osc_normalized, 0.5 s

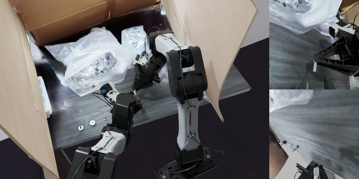R 343 -108 60, -8 64 -76, -30 -75 -59, 9. L 298 -65 96, 74 -46 -49, -2 -74 67, 24. Camera -188 130 1048, 46 -20 -86, -41 -91 0

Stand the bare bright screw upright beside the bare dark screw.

[-0.003, 0.026, -0.019, 0.106, 0.215, -0.189, 1.00, 0.062, -0.030, -0.026, -0.033, -0.049, 0.012, 0.49]
